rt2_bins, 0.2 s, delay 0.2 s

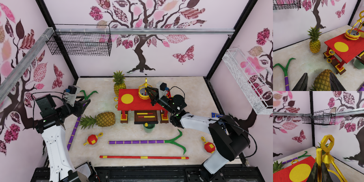R 385 -5 285, 63 75 19, 76 -64 0, 8. L 303 321 298, 79 -51 -34, -54 -84 2, 40. Camera -118 65 880, 63 -1 -77, -1 -100 0

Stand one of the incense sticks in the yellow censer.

0 128 128 128 128 128 128 245 128 128 128 128 128 128 144
